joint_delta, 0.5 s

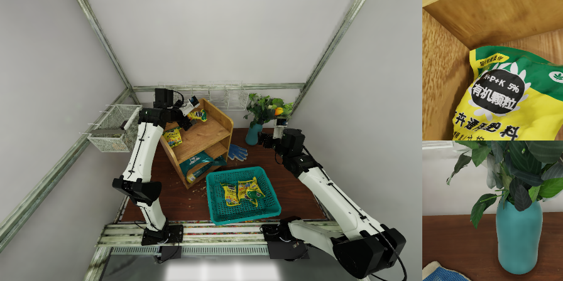R joints 13 70 64 -13 8 8, 405 -245 310, 94 5 -34, 2 -100 -9, 89. L joints -14 109 134 -61 18 46, 478 162 383, 70 -45 -56, -71 -54 -45, 87. Camera -40 57 789, 65 0 -76, -1 -100 -1

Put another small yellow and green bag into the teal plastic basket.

L488530495531491487501
